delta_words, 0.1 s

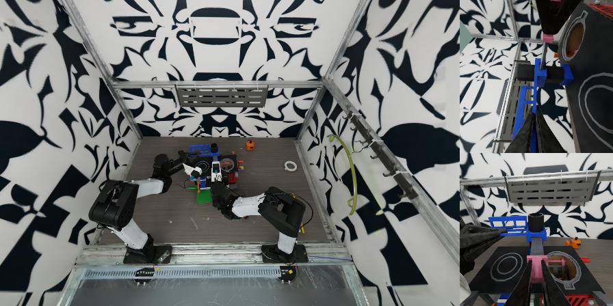R -58 678 467, -12 1 99, 99 1 12, 14. L -151 667 539, 79 0 62, 1 100 -1, 5. Camera 891, 1 77 63, 100 -1 0

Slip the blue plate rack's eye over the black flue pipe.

R left 1 away 7 ccw 1 close 14 L up 2 tipaway 1 close 5
